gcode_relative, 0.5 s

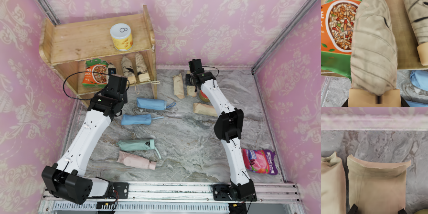R 614 -135 63, 57 -1 -82, 0 -100 2, 36. L 412 271 241, 65 29 -70, 22 -96 -20, 50. Camera 29 52 894, 43 0 -90, 1 -100 0

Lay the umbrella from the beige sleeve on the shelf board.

T1 G91 G1 X-1.4 Y0.0 Z-13.6 A0.0 B0.9 C0.1 S66.0
T2 G91 G1 X23.5 Y5.6 Z-26.1 A-0.3 B-0.1 C-0.4 S35.9
